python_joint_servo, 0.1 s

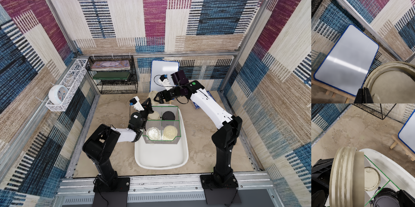R joints 31 112 120 -54 -22 3, 416 9 293, 36 65 -67, 66 -68 -31, 92. L joints -32 100 43 70 -13 -37, 429 83 257, 93 -32 19, -36 -69 63, 3. Camera -138 43 891, 64 0 -77, -3 -100 -2
right.servo_j([0.533, 1.954, 2.096, -0.937, -0.384, 0.044])
right.gripper.move(0.092)
left.servo_j([-0.561, 1.743, 0.742, 1.215, -0.227, -0.638])
left.gripper.move(0.003)

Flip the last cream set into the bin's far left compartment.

right.servo_j([0.542, 1.945, 2.093, -0.916, -0.406, 0.039])
left.servo_j([-0.561, 1.747, 0.743, 1.205, -0.226, -0.639])
left.gripper.move(0.000)
